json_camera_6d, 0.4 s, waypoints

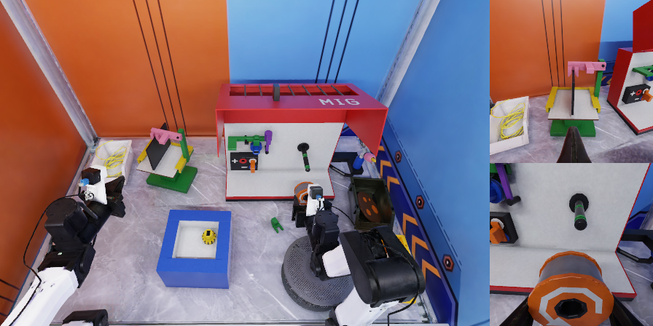R 197 112 907, -5 -61 79, 100 -6 1, 71. L -332 47 768, 25 -68 69, 97 20 -16, 0. Camera 873, 0 -65 -76
{"right": {"position": [0.197, 0.112, 0.907], "rotation": [-0.041, -0.787, -0.616, 0.998, -0.063, 0.015], "gripper": 0.071}, "left": {"position": [-0.332, 0.047, 0.768], "rotation": [0.030, -0.706, -0.708, 0.967, 0.199, -0.157], "gripper": 0.000}}

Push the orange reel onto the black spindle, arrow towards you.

{"right": {"position": [0.204, 0.073, 0.891], "rotation": [0.006, -0.666, -0.746, 1.000, -0.012, 0.018], "gripper": 0.030}, "left": {"position": [-0.332, 0.047, 0.768], "rotation": [0.030, -0.706, -0.708, 0.967, 0.199, -0.157], "gripper": 0.000}}
